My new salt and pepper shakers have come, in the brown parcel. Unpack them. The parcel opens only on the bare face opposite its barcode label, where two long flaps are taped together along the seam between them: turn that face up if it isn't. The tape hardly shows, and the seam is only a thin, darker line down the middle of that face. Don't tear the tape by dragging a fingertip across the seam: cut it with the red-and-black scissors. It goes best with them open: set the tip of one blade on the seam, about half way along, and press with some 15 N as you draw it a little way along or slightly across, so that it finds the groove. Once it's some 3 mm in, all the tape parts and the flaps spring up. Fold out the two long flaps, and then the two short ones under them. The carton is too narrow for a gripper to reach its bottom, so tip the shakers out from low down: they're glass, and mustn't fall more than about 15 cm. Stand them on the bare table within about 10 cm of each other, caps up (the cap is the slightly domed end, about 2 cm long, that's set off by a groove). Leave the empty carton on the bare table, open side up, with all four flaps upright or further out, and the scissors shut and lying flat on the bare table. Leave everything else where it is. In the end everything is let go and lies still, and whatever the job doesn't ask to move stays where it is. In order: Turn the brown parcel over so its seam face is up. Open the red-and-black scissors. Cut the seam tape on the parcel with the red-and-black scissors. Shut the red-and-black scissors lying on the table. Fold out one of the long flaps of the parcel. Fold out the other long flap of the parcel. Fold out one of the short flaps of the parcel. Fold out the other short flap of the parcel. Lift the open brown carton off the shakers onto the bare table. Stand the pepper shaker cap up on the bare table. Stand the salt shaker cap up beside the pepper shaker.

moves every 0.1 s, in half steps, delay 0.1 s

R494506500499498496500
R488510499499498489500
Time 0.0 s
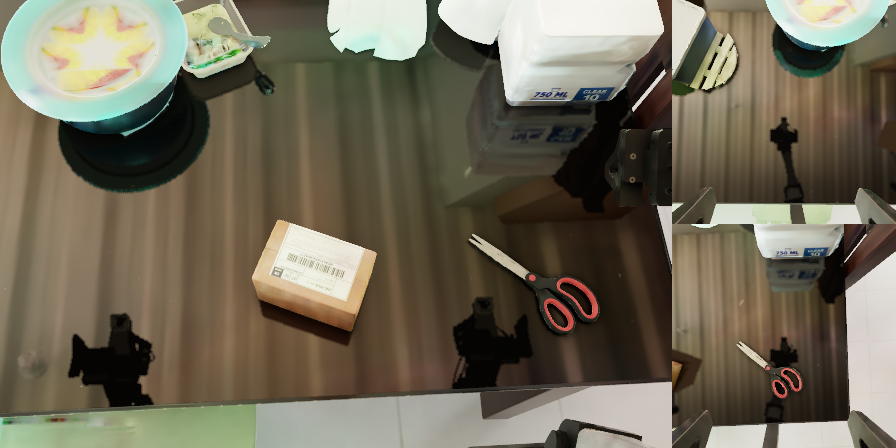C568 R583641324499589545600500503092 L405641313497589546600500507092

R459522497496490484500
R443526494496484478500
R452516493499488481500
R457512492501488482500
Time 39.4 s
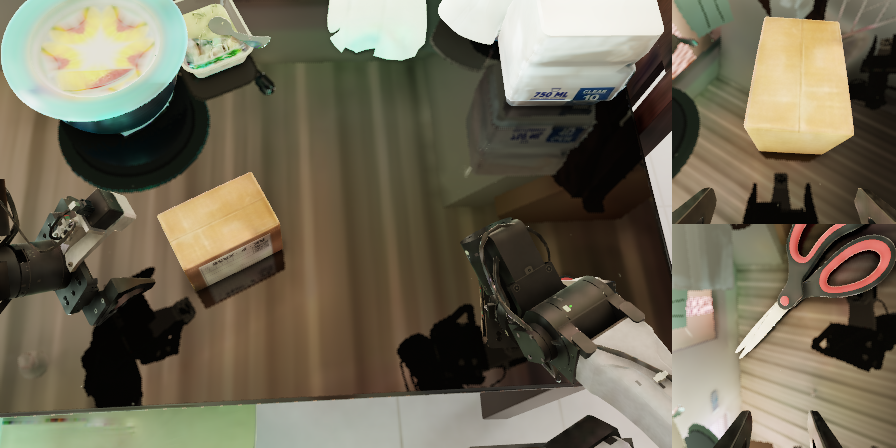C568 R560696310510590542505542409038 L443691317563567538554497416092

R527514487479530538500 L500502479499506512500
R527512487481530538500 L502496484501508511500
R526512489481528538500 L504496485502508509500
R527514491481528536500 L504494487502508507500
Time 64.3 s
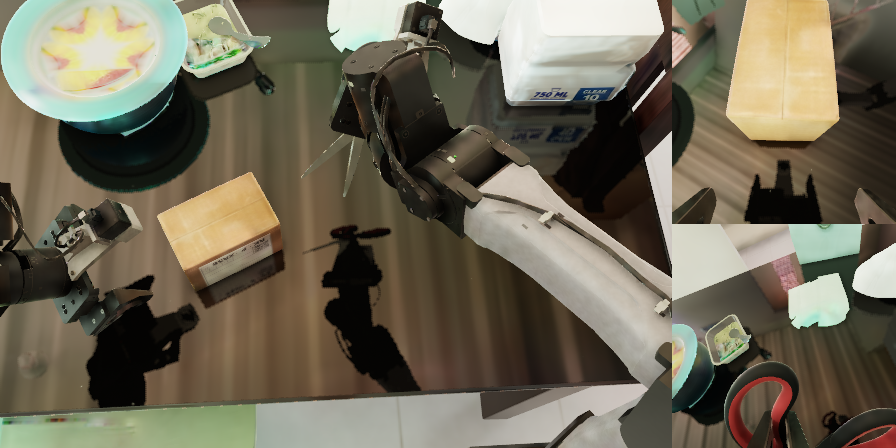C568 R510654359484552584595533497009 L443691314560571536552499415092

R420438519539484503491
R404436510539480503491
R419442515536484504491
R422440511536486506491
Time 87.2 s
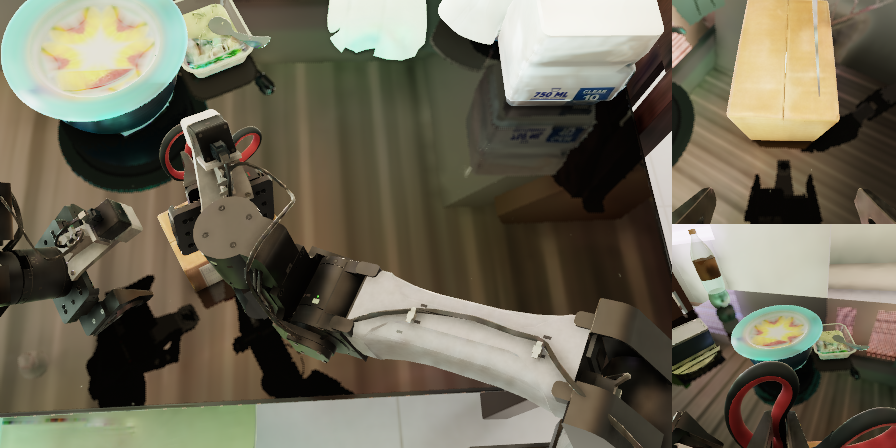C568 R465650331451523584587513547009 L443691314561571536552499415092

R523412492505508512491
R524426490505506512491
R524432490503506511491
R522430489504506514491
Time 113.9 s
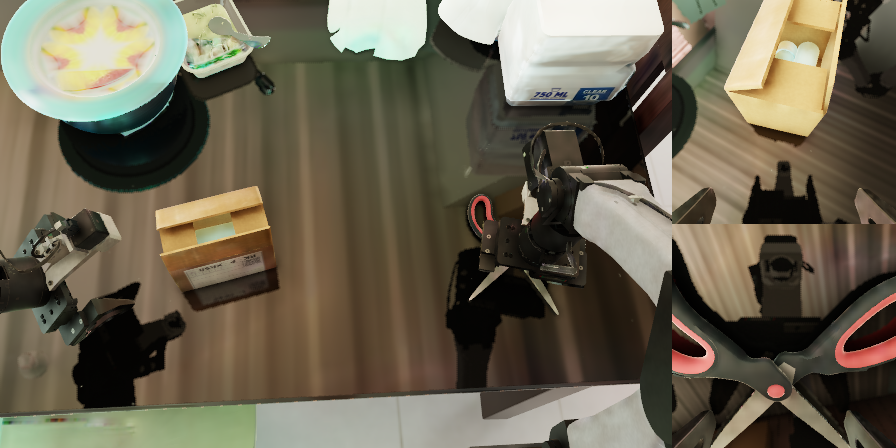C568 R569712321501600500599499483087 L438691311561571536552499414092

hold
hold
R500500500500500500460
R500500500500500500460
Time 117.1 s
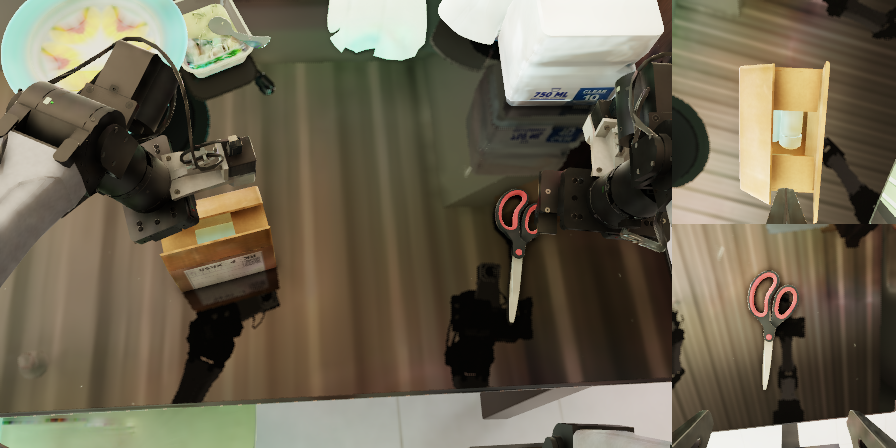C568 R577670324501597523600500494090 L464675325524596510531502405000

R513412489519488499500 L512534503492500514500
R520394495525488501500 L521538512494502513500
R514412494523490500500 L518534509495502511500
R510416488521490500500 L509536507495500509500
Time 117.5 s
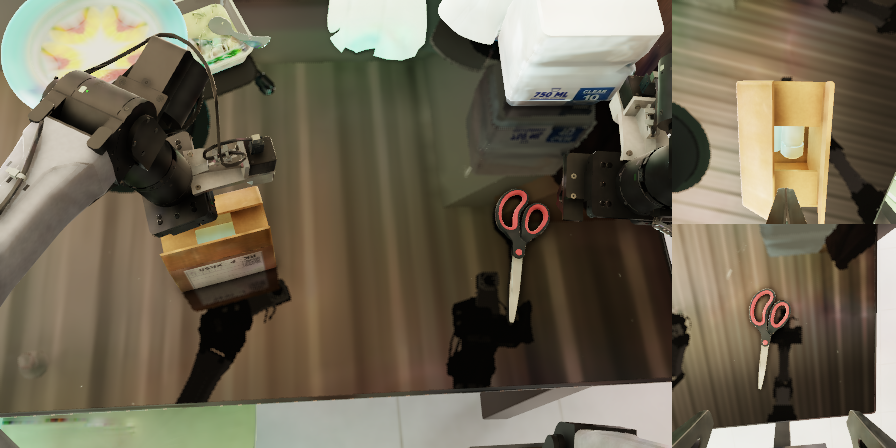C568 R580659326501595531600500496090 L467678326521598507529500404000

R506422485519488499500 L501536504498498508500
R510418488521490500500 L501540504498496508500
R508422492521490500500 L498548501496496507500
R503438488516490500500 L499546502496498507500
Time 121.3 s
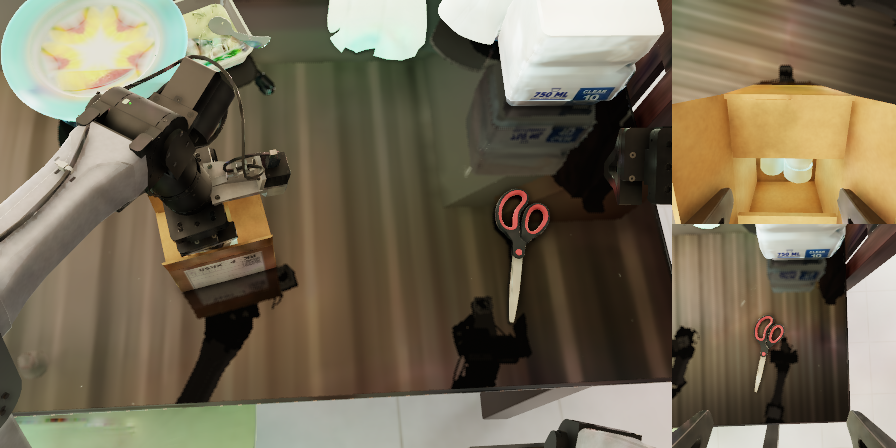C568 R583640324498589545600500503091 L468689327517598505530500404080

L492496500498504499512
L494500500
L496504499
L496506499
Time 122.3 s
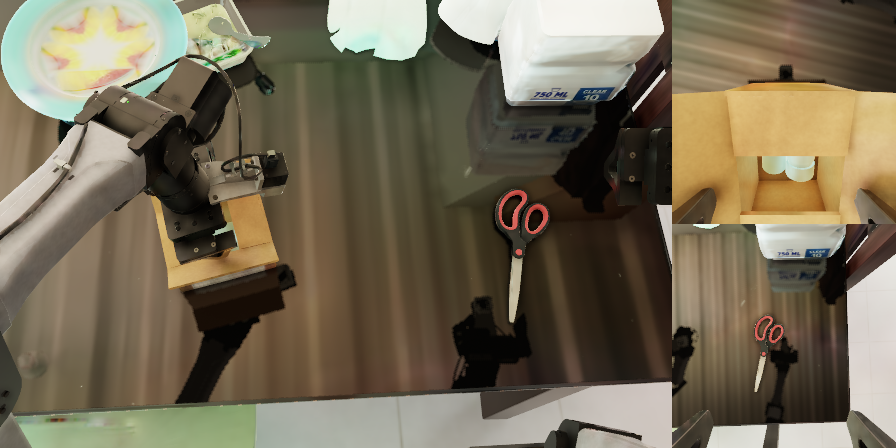C568 R583641324498589545600500503091 L467689328517598505528500404092

L499504498
L499504498
hold
hold
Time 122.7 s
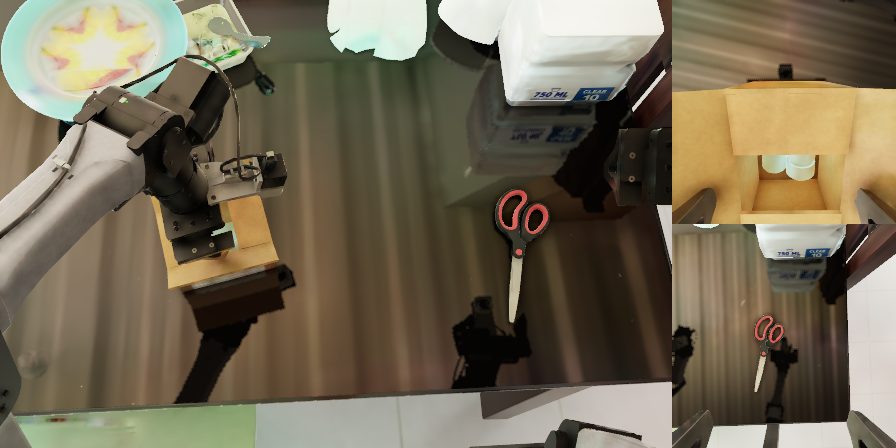C568 R583641324498589545600500503091 L466689328517599505528500404092

hold
hold
hold
L503492497498492499460
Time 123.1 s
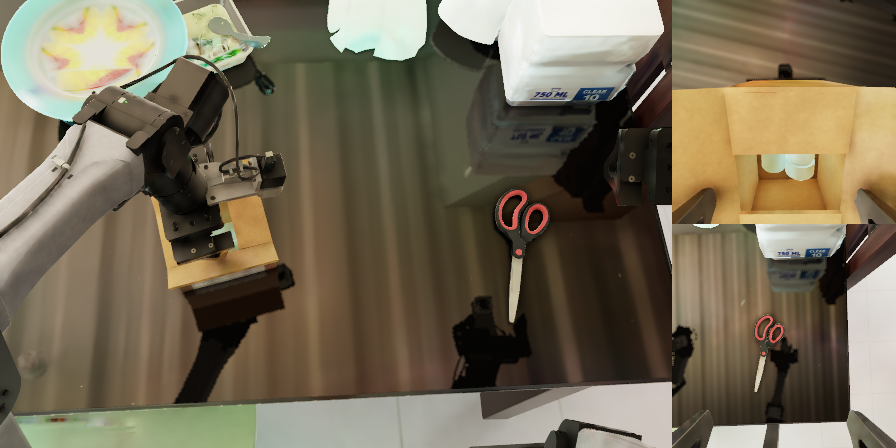C568 R583641324498589545600500503091 L466689328517598504528500404092

L501486496496484499460
L505478504499470496460
L509472511500456492460
L507474510501448490460
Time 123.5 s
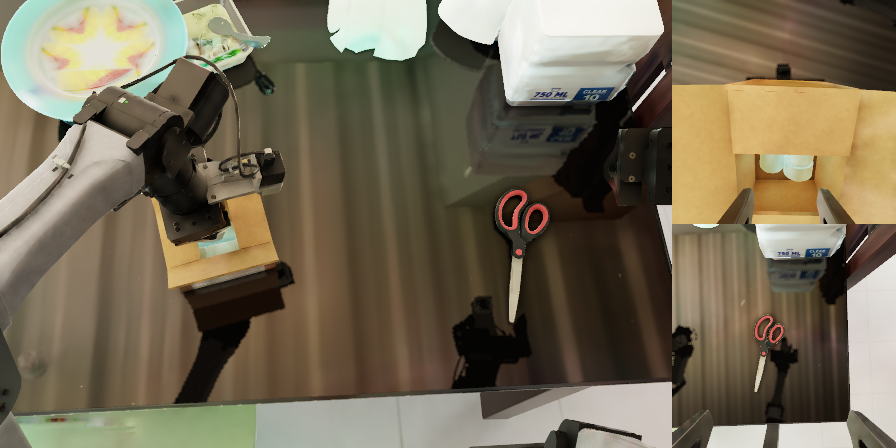C568 R583641324498589545600500503091 L466690328517599504536498407023

L507474510501444488478
L508474508503442488500
L509474507504442487500
L510468509506440485500
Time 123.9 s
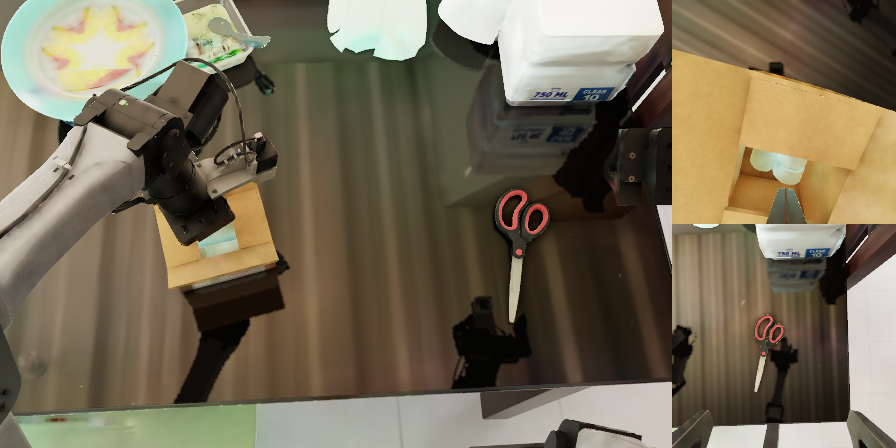C568 R583641324498589545600500503091 L466691327517599503559493419000

L511462511511440484500
L511458513511440482500
L512458516511442482500
L512460516511442482500
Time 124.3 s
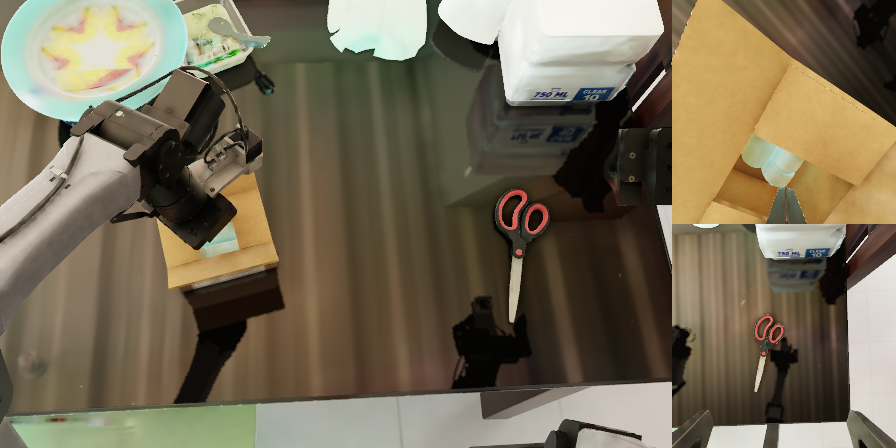C568 R583641324498589545600500503091 L466692326518598506578490438000

L512462516511442482500
L513462514510442480500
L514458516510442480500
L514458516510442480500
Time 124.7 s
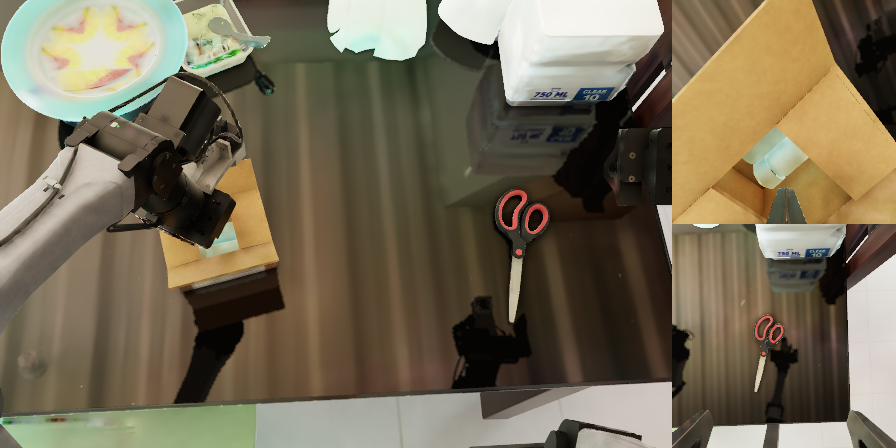C568 R583641324498589545600500503091 L466692326520598509591485461000

L514458518512442480500
L512460516510442480500
L514458516510442478500
L514458518510444478500
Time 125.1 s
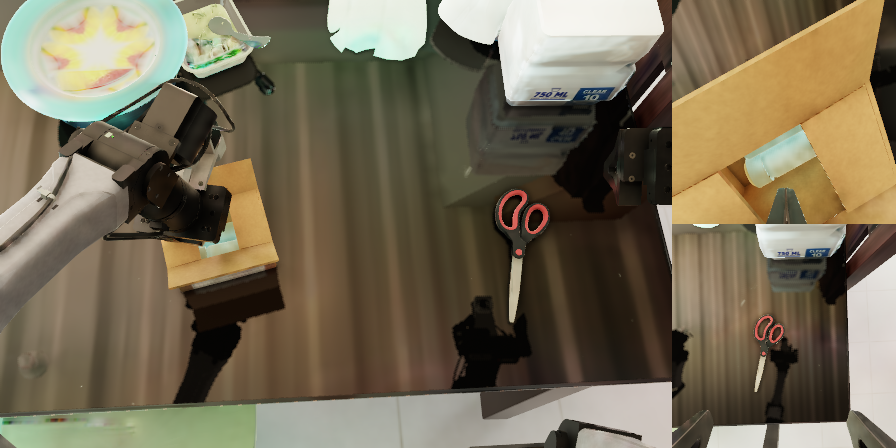C568 R583641324498589545600500503091 L466693326521597513597480487000

L515458519510444478500
L515458519510444478500
L514460516510446478500
L511460513512454480500
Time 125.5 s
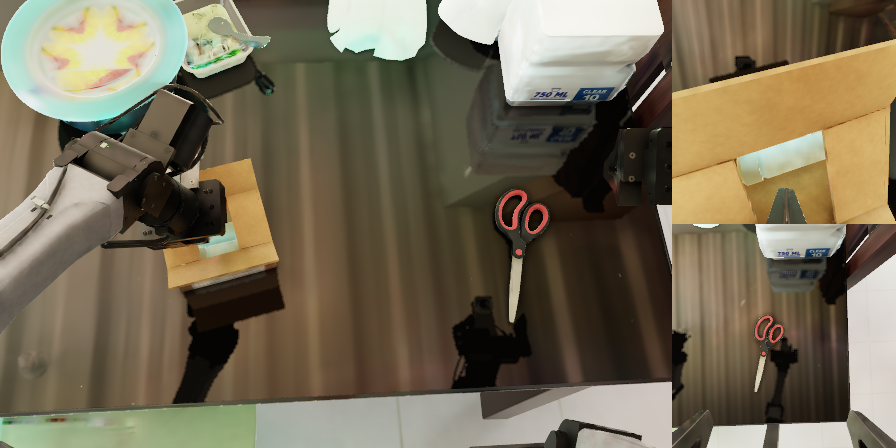C568 R583641324498589545600500503091 L466693326523596516596475513000

L509460511511464482500
L514458516515476485500
L517458521518484486500
L520470524521490485500
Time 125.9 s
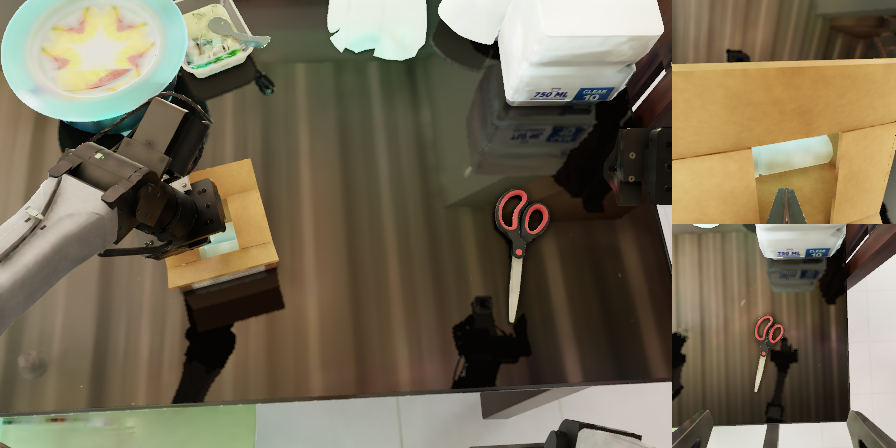C568 R583641324498589545600500503091 L465693325524595518592471527000

L520480524521494485500
L521488521518496486500
L523488521518496488500
L523488521517496490500
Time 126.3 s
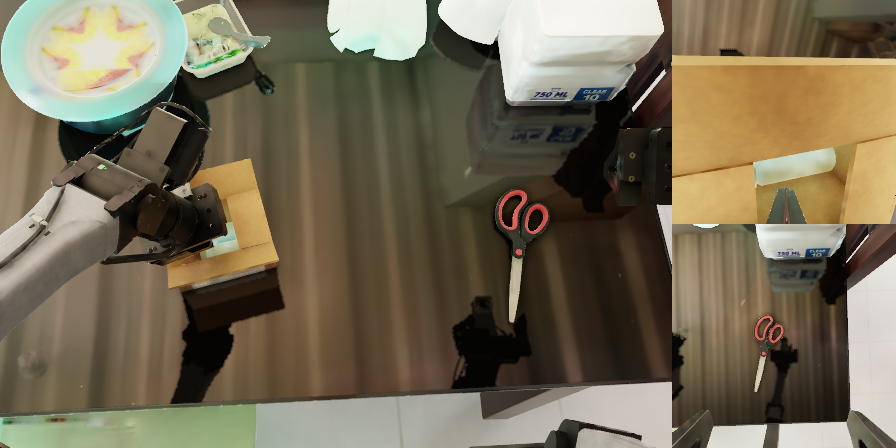C568 R583641324498589545600500503091 L466697325526594520591469528000

L521486521515496490500
L523482521515498492500
L528480520512498493500
L532482519512498495500
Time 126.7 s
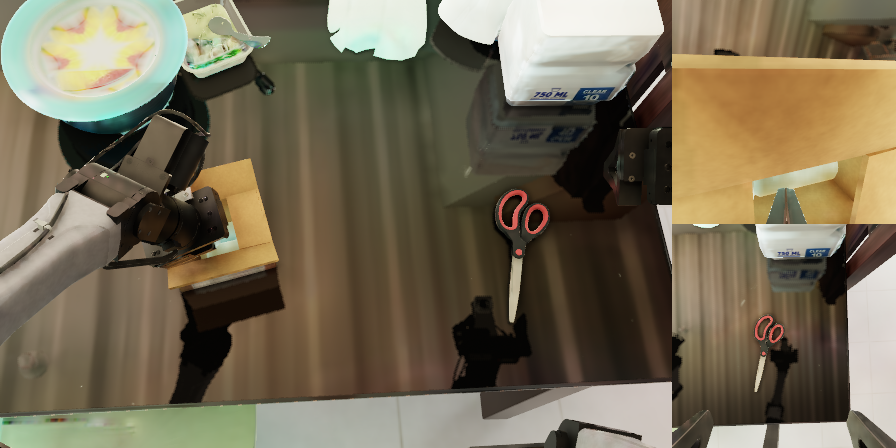C568 R583641324498589545600500503091 L467699326528594522590467528000

L532482519512498495500
L531482521512498495500
L528480525512498495500
L526478524512498495500
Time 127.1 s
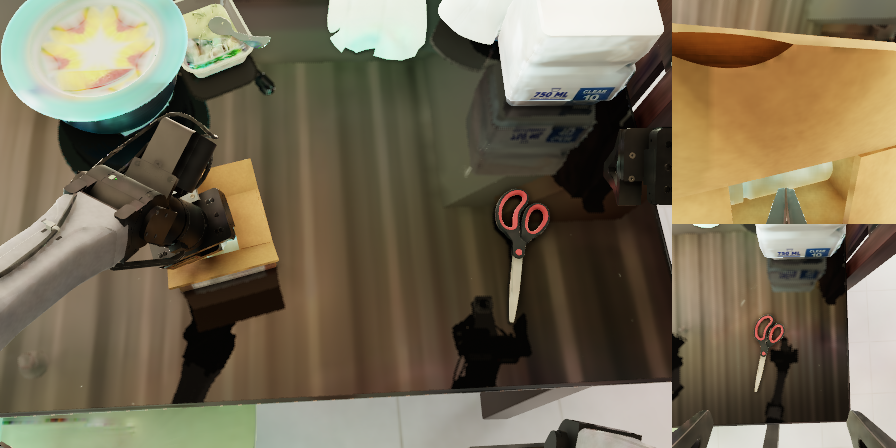C568 R583641324498589545600500503091 L469700325528594521590466528000

L525474524512498495500
L524472525514498496500
L522470525514500496500
L522470525514500496500
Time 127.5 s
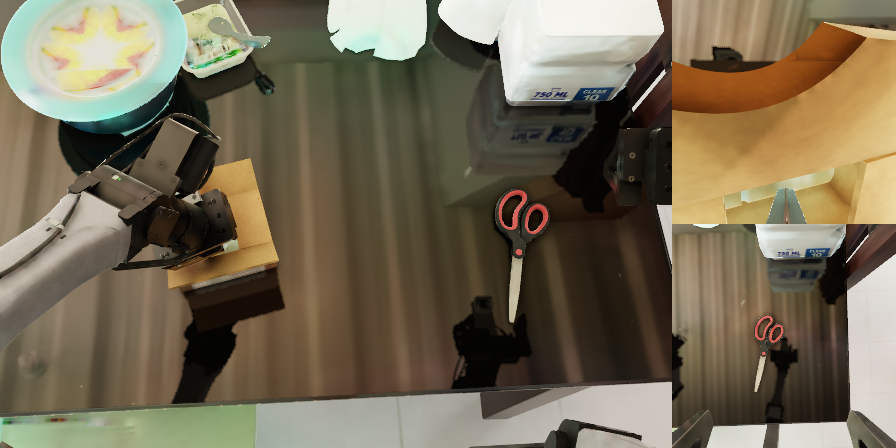C568 R583641324498589545600500503091 L469700325528594521590467529000

L522470525514500496500
L520472524514498496500
L511480520511498497500
L503488511506498500500
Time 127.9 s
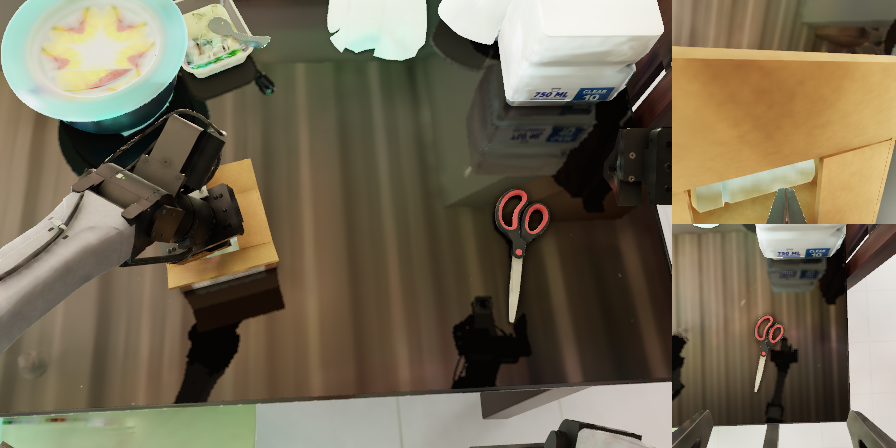C568 R583641324498589545600500503091 L472698327531592524589463527000

L498492506
L496492505
L497494503
L498494501
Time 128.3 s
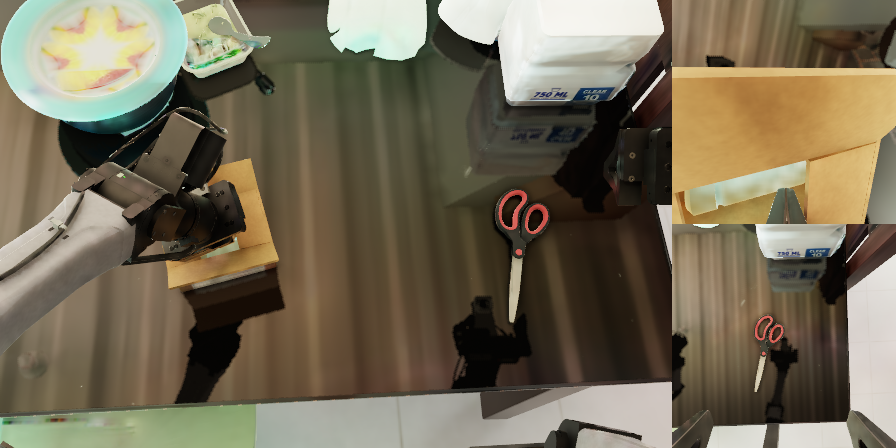C568 R583641324498589545600500503091 L472697328531592525589463527000

L498496501
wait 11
L497496495
L496494493498500501500
L496488491495498503500
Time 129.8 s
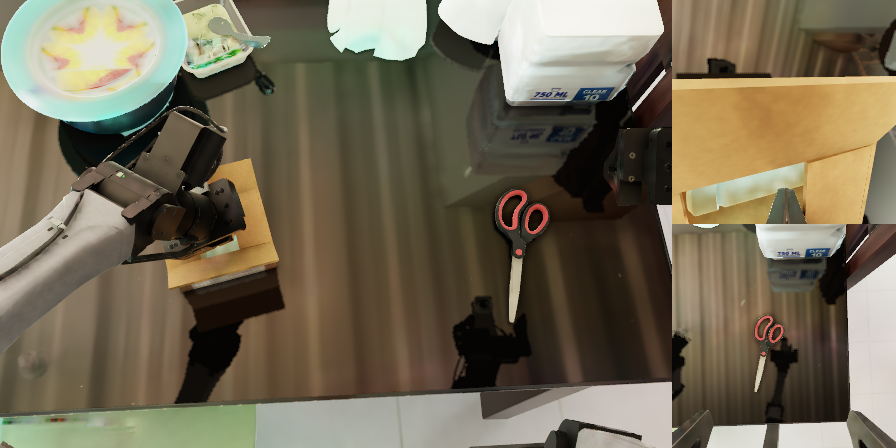C568 R583641324498589545600500503091 L472696329530592527589463527000

L497484489493498502500
L503482490495498503500
L508480494
L517478499496498499500
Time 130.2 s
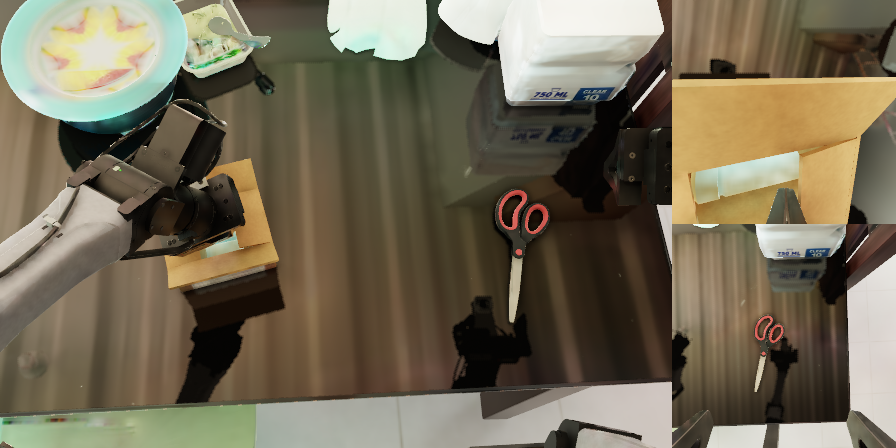C568 R583641324498589545600500503091 L472693329529592526589464528000

L524476503497498495500
L532480505500498494500
L538486505498500493500
L539496503495500495500
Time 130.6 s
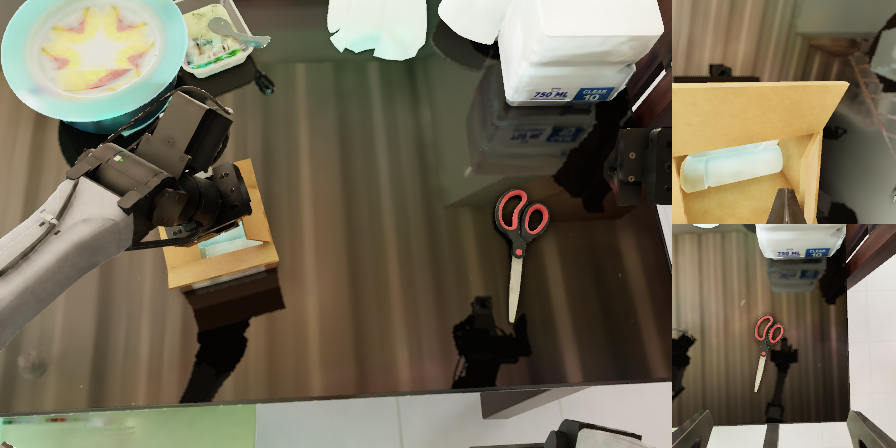C568 R583641324498589545600500503091 L476687330531590529588461527000

L539504503495500496500
L535516502492500500500
L534526499489502501500
L505538489484500512500
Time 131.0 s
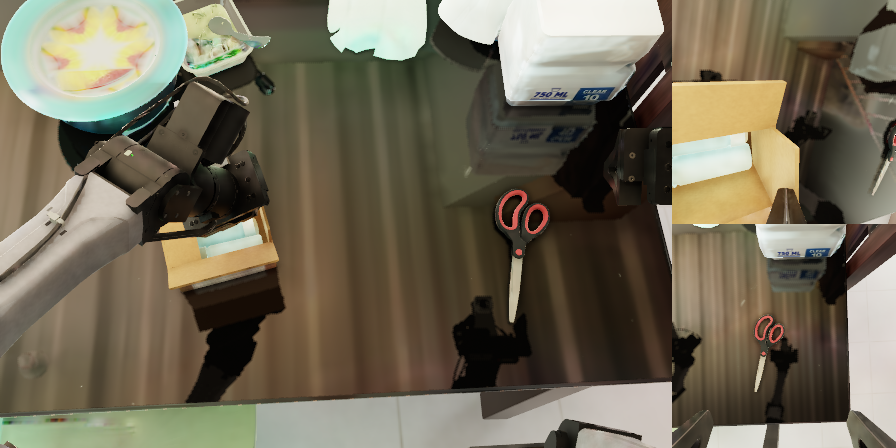C568 R583641324498589545600500503091 L482683332535588532587457524000

L480548476479498521500
L459550468476496535500
L447548466473496544500
L446542470474498549500
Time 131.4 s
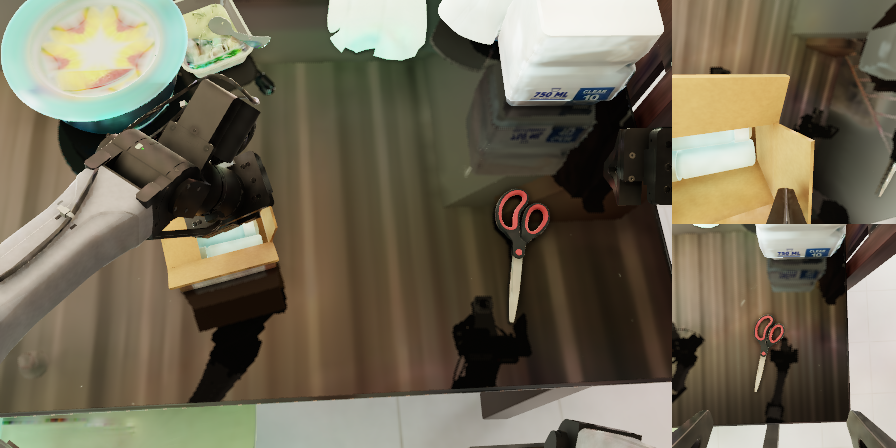C568 R583641324498589545600500503091 L480684331526592528590466527000

L444540470475500551500
L442538469474500555500
L441538467474502557500
L440536469474502557500
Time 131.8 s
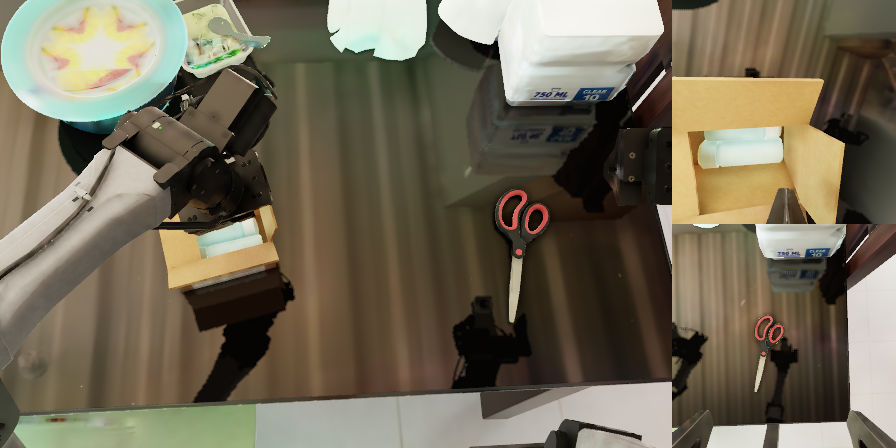C568 R583641324498589545600500503091 L475683330509597524594484530000

L437536466473502559500
L435534465473502559500
L435532465473502559500
L446532470475502553500
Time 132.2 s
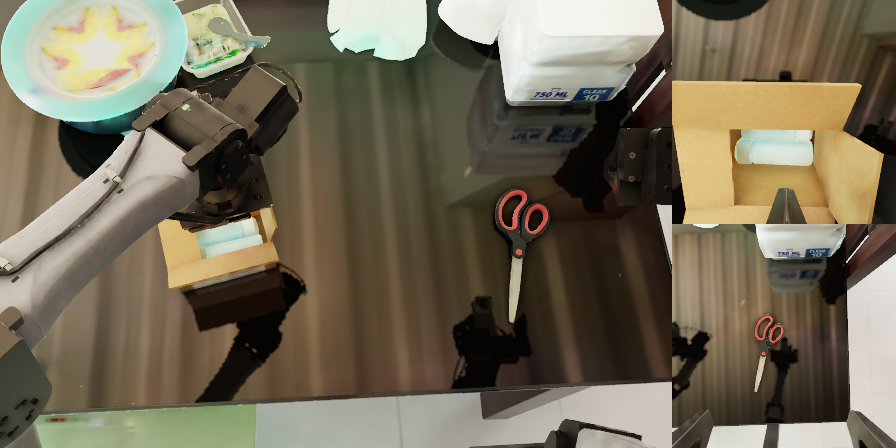C568 R583641324498589545600500503091 L470684329488598518595506530000

L458534478476502547500
L471536486482500534500
L480540490484500527500
L477550487485498523500
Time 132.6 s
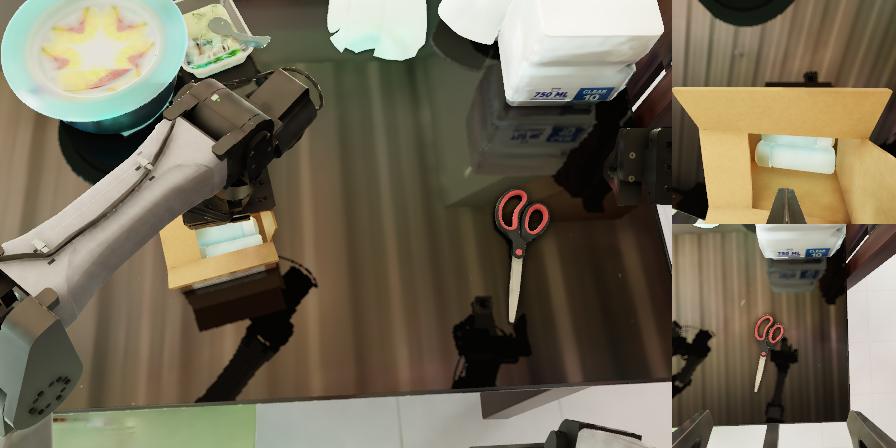C568 R583641324498589545600500503091 L469685330477596515594518528000

L475562485485498523500
L476560481486498521500
L471566477486498521500
L471568477486500519500
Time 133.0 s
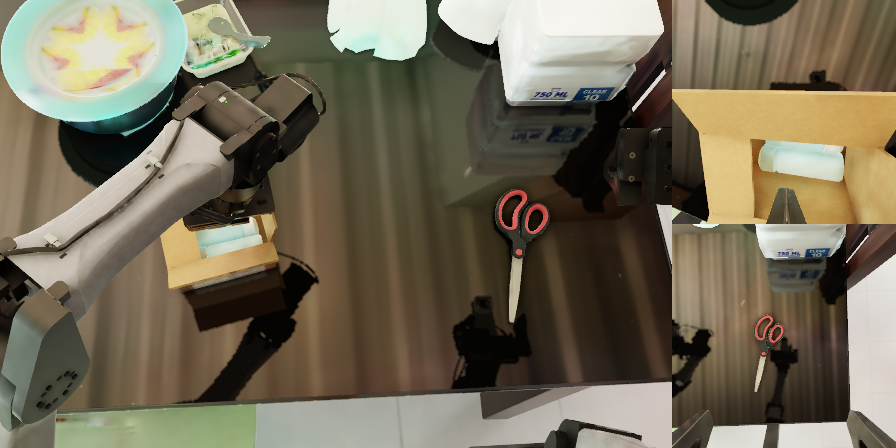C568 R583641324498589545600500503091 L468688329474596514594521528000

L472564480486500519500
L471552484487500515500
L470540487490500514500
L465540484490500514500
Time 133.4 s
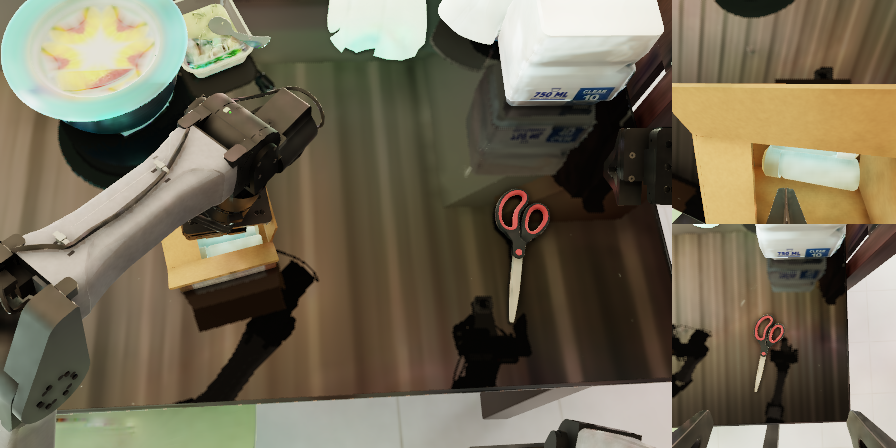C568 R583641324498589545600500503091 L466692328472595512593524528000

L465534484490500514500
L465526484492500512500
L463520485493500510500
L462516487493500510500
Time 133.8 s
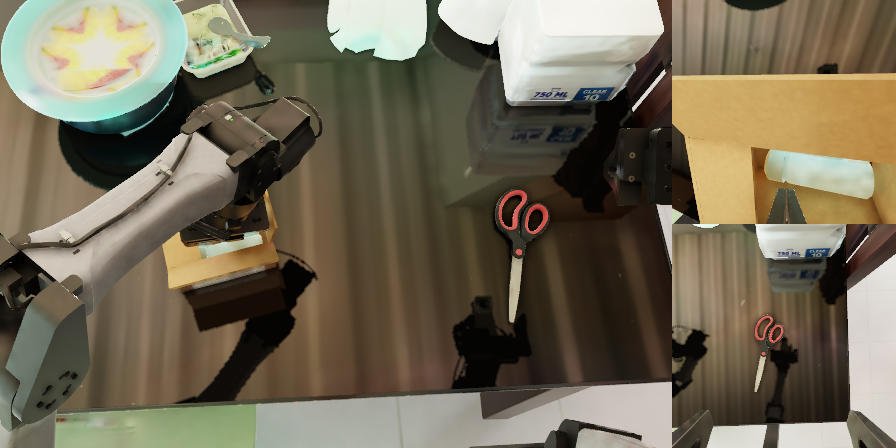C568 R583641324498589545600500503091 L465695326470595510593527527000

L467510491495500509500
L473506492495500509500
L476508489495502509500
L474510489495502509500
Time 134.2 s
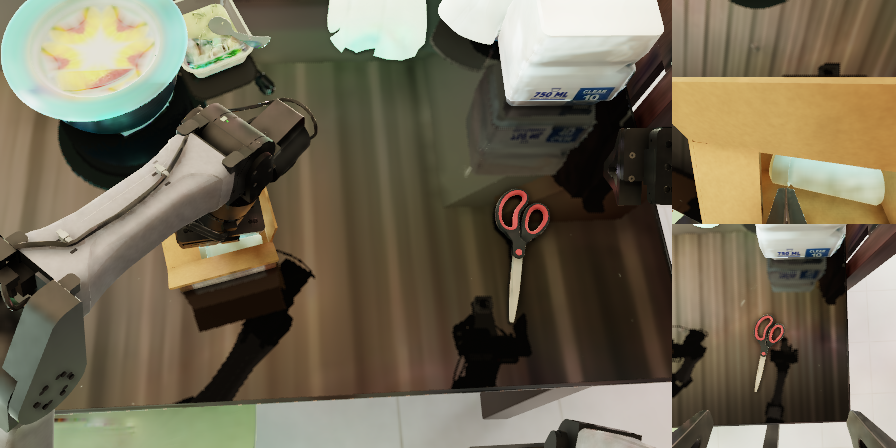C568 R583641324498589545600500503091 L464695326470595509592527528000

L474510489495500509500
L479506492496500507500
L487502496
L491502495
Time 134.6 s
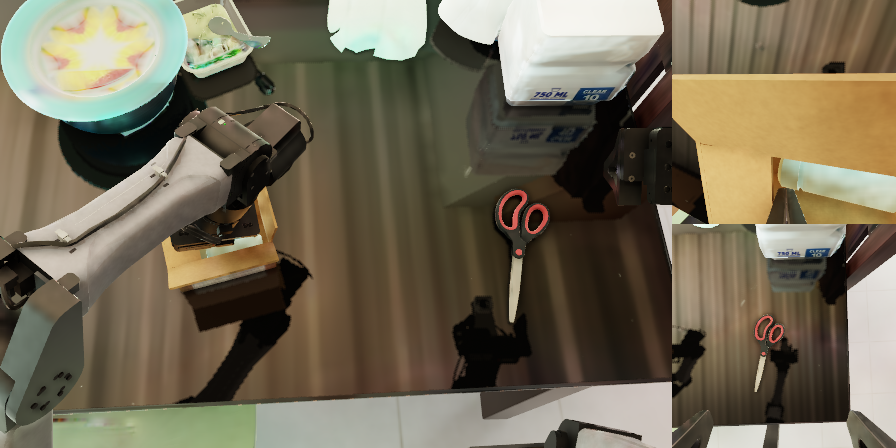C568 R583641324498589545600500503091 L461696325468594509592529527000

L493502496
L493502496
L493500496
L493500496
L493500496
L493500496
L493500496
L495500496
L495498496
L497498497
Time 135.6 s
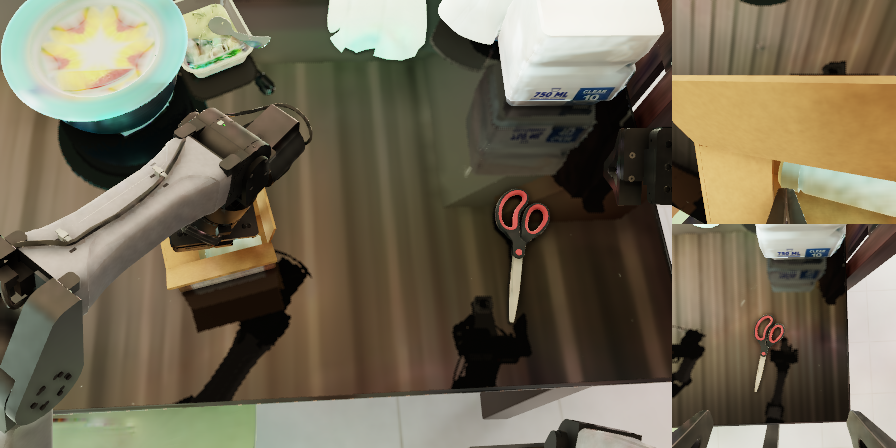C568 R583641324498589545600500503091 L461696325467594508591530527000

L497498497
L497498497
L497498497
L497498497
L497498497
L497498497
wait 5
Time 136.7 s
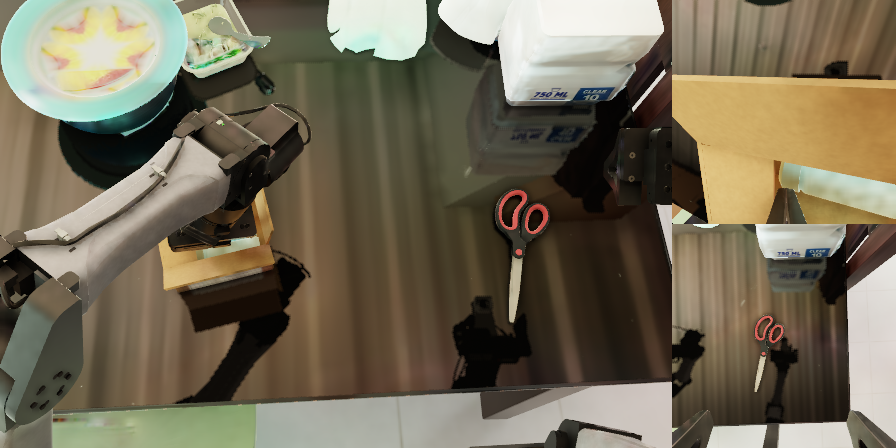C568 R583641324498589545600500503091 L460696325466594508591531527000

hold
L499496496498500501500
L498490493
L494482492
L493476494498502501500
L496470499499502498500
L501466504502502494500
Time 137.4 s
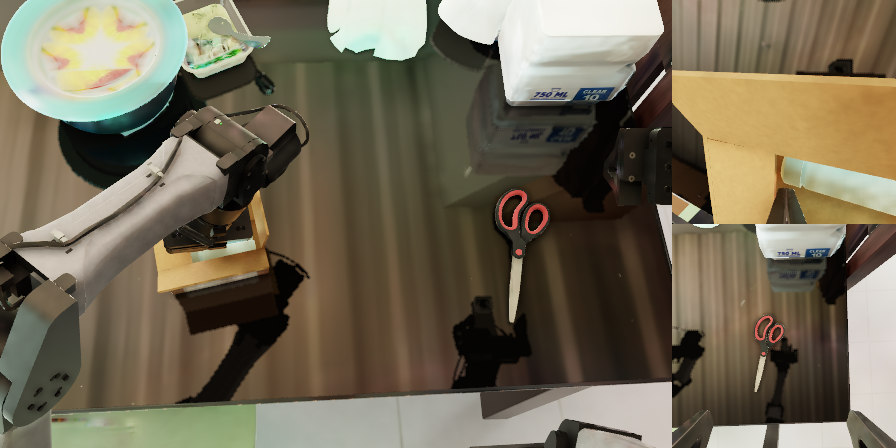C568 R583641324498589545600500503091 L459694323465593506591533526000

L496464505504502493500
L491466504505500489500
L482472499505500489500
L478480498505498489500
